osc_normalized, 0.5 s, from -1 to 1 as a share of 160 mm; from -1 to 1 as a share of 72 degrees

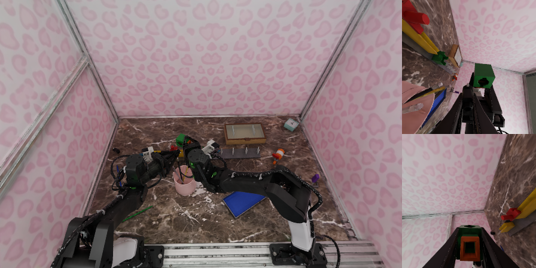R 388 114 220, 94 32 -13, -14 0 -99, 38. L 336 168 199, 72 -68 -15, 22 1 97, 18. Camera -117 58 883, 63 0 -77, -1 -100 -1

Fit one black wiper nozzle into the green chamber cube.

[0.000, 0.000, 0.000, 0.000, 0.000, 0.000, 0.50, 0.050, -0.029, 0.000, -0.007, 0.009, 0.011, 0.95]
